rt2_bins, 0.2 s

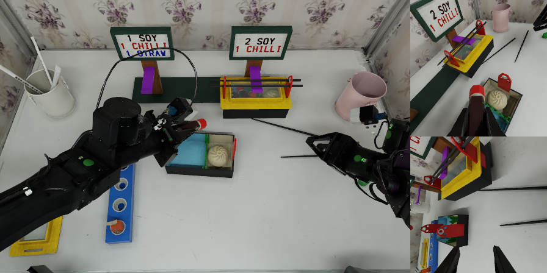R 309 -264 140, 65 49 -57, -6 -72 -69, 37. L 327 32 187, 55 -70 -45, -83 -53 -19, 18. Camera 8 -9 717, 49 0 -87, 0 -100 0

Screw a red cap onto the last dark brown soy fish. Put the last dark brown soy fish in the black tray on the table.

0 123 84 112 77 163 131 140 132 130 103 134 161 192 220
